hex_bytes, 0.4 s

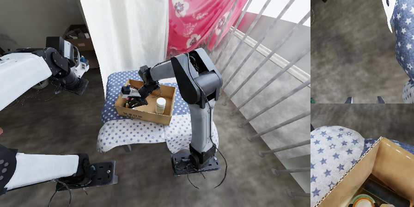R -117 497 347, -70 62 -35, -45 -1 89, 20. L -340 387 358, -32 86 40, 91 40 -13, 27. Camera 580, 3 80 59, 100 -4 0

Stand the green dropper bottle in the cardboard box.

8008097FF800800800E78803803800800800800B79
